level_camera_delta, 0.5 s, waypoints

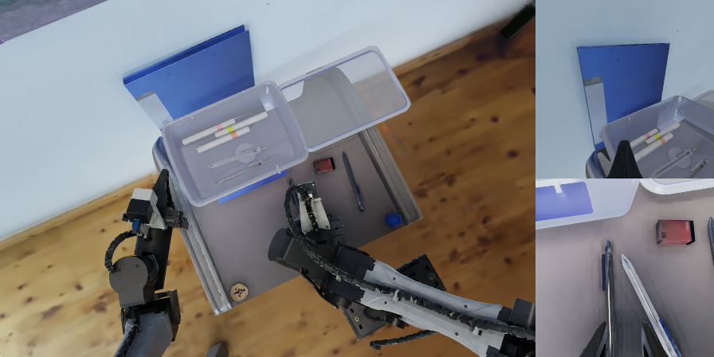R 85 822 65, -8 83 56, 97 -5 22, 30. L -184 698 127, 11 2 99, 99 -1 -11, 0. Camera 864, 0 98 17, 100 0 0

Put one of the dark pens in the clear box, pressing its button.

R484529509500495505501 L500500500500500500500
